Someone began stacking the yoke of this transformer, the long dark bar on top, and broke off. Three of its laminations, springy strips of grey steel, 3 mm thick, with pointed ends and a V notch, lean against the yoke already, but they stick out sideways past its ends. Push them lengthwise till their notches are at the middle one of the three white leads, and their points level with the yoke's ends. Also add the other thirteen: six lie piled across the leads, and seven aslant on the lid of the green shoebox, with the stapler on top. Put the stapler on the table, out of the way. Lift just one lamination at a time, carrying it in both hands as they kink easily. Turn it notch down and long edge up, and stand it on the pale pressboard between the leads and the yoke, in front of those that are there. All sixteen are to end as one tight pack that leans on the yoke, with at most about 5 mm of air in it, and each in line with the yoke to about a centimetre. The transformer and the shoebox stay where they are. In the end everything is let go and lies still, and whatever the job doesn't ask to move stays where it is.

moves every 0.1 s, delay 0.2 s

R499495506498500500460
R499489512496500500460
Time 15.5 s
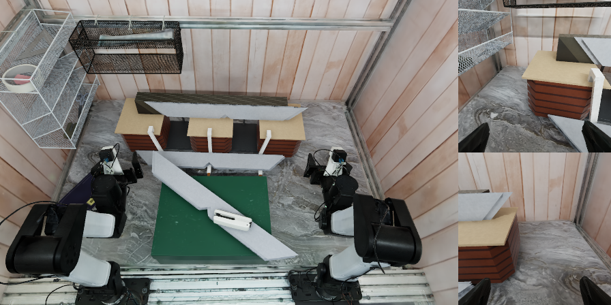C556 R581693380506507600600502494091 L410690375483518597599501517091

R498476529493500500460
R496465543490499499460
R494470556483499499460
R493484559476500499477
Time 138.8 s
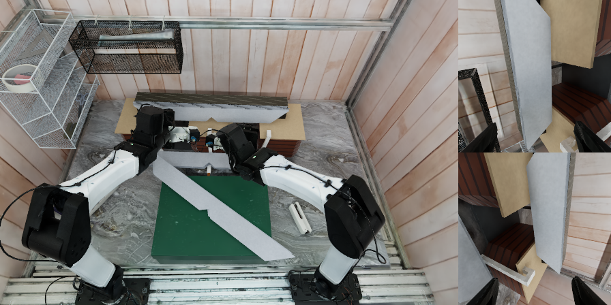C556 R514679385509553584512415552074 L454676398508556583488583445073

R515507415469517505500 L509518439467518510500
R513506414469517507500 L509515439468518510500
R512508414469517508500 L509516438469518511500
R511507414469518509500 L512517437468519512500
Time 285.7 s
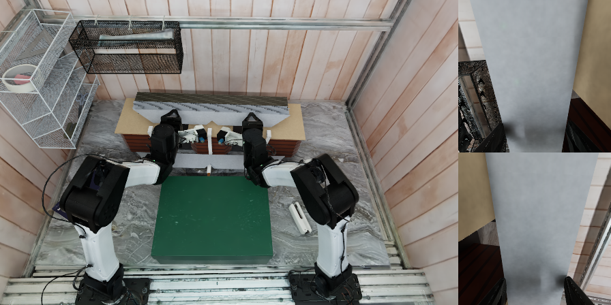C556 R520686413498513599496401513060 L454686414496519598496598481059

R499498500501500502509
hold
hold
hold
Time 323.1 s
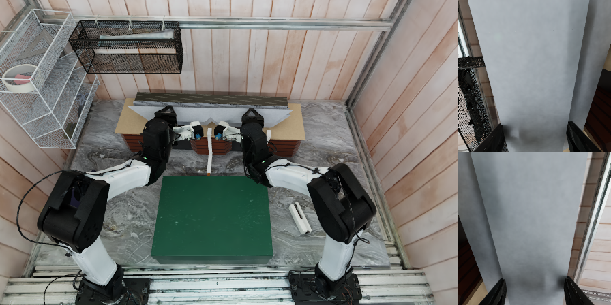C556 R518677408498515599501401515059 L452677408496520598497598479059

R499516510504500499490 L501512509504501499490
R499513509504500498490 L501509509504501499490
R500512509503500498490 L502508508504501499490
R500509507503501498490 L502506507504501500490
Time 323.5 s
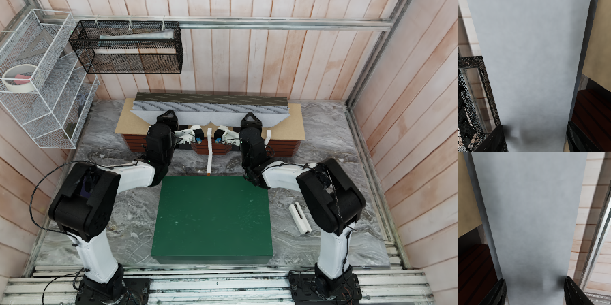C556 R518683410497515599501401515059 L452684410495521598497598479059

R500507506503501498490 L502504506503501500490
R500504505503501498490 L501501506503501500490
R500503505503501498490 L502499505504501500490
R500502505503501498490 L502499505504501500490
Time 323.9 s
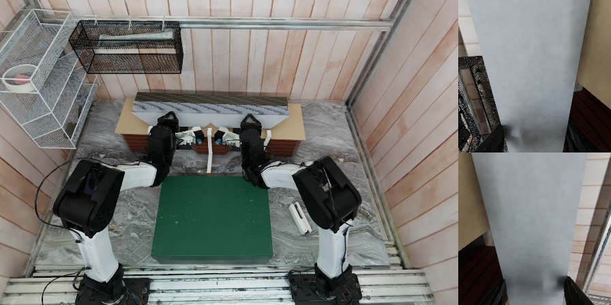C556 R518685410497515599501401515059 L452686411495521598497598479059

R500502505503501498490 L502499505504501500490
R500502505503501498490 L501498505504501500490
R500502505503501498490 L502498505503501500490
R501502504502501498490 L502498503
R500501503 L502498502
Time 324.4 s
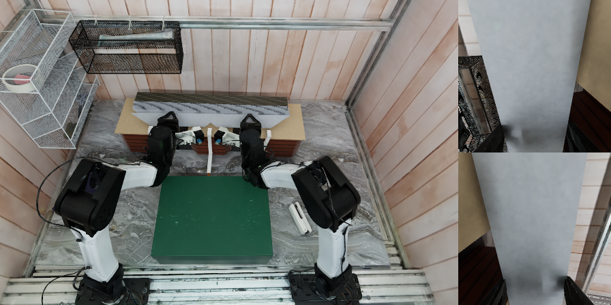C556 R518685411497514599501401514059 L452686412495519598497598480059

L502498502
L502498501
L502498501
L502498501
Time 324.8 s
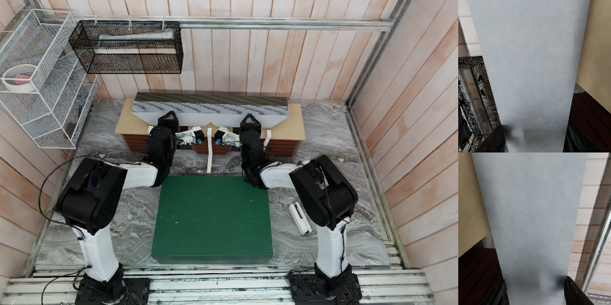C556 R518685411498512599501401513059 L452686412495518598497598482059

L501498500
hold
hold
hold
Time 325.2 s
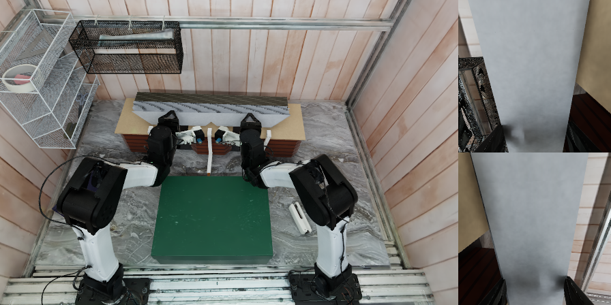C556 R518685412498512599501401512059 L452686412496518598497598482059

hold
hold
R500502499500500499509 L500499500500500500508
R501502499
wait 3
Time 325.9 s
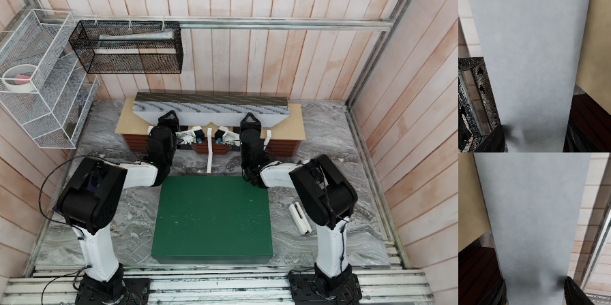C556 R518685412498512599498401512059 L453686412496518598497598481059

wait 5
L500499499500500500509
hold
hold
hold
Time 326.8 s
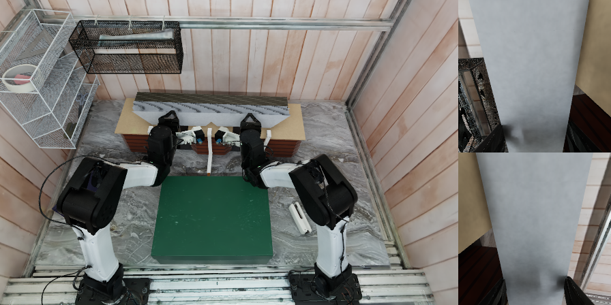C556 R518685412498512599499401512059 L453686412496519598496598481059

hold
R500499500500500500514
hold
R499499501500500501494
R499498501500500501486
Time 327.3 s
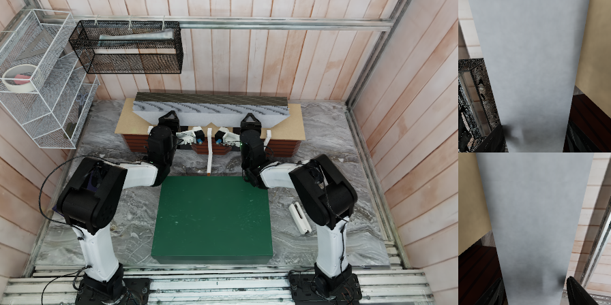C556 R518686412498513599498401513072 L453686412496519598496598481059

R499498501500500501492
R499498501
R500498501
R500498501
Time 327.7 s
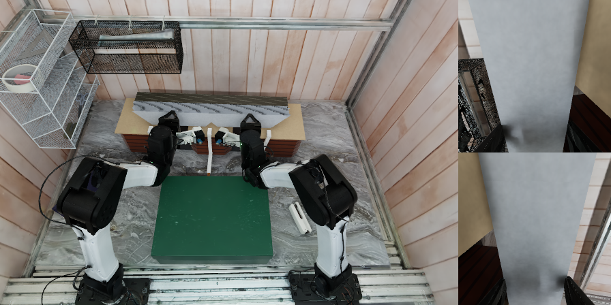C556 R518686412498513599498401513060 L453686412496519598496598481059

R499498501500500501531 L499499500501500499531
R499498500500500501531 L499499500501500499531
R499497501501500501517 L499500500501500499518
R499496501
R499496501
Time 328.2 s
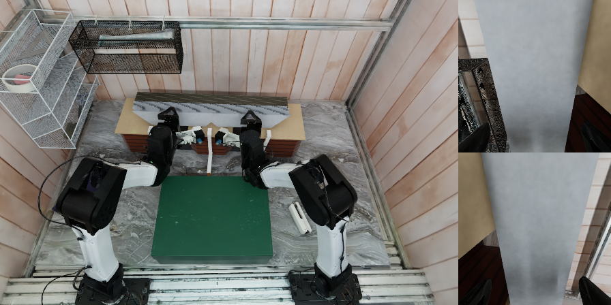C556 R518686412498513599498401513090 L453685412496518598496598482089

R499496501 L499502500
R499496498 L499503497
R499496496 L499503495
R499496490 L499503490
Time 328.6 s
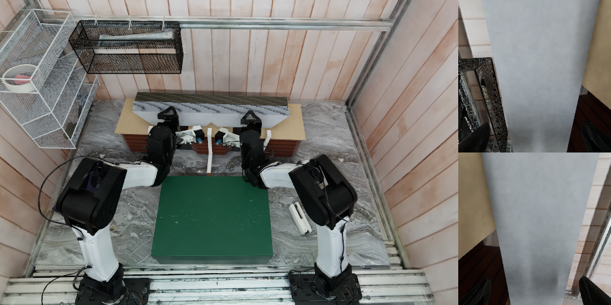C556 R518686412498513599498401513090 L453685412497517598497598483089

R499496485 L500499487
R500497485 L500496489
R501493487 L501495493
R502488490503500502488 L501497495501499500488
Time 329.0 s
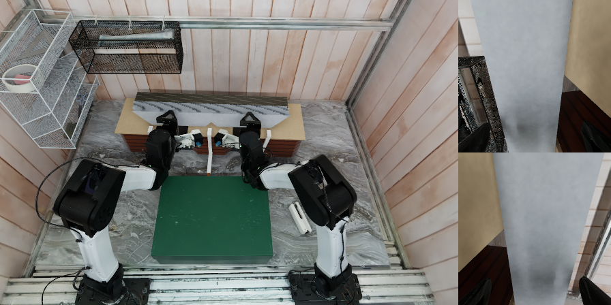C556 R517689409498515599497401515090 L451686408496519598496598481089

R503486490503500502488 L501501494500499500488
R502489490503500502460 L501504494500499500460
R501492491503501502460 L502505496500499500460
R501494492503501502460 L503504498500500500460
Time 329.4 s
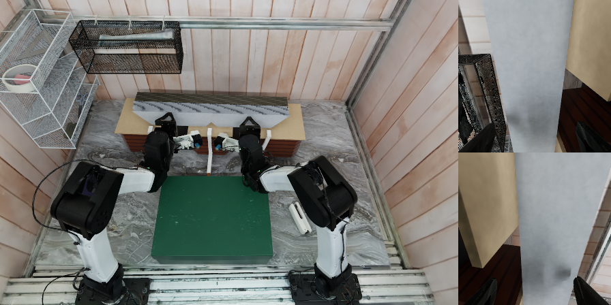C556 R518689408498515599497401515063 L451686407496518598497598482063

R502495493503501502471 L503505499500500500470
R502496494503501501482 L503505499500500501481
R503496494502501501495 L503506499499500501494
R502496494 L503507500
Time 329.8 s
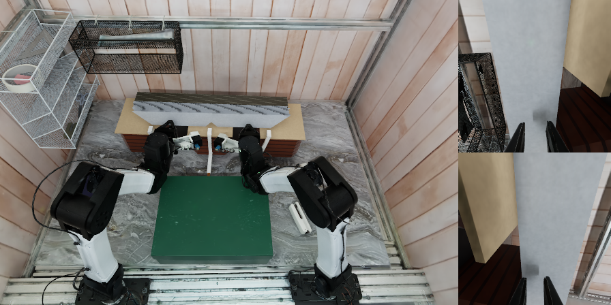C556 R518688407498514599498401514014 L451686407496517598497598483014

R502498494 L503507500
R502498494 L503507500
R501496495 L503507500
R501493498 L502507500
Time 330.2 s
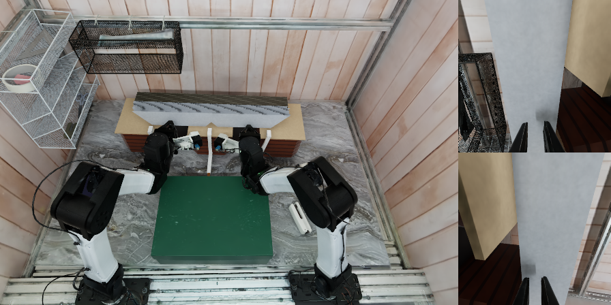C556 R518689407498514599498401514014 L451686407496517598497599483014

R501492499 L500507500
R501493500 L500507501
R500495500 L500506501
L500503500
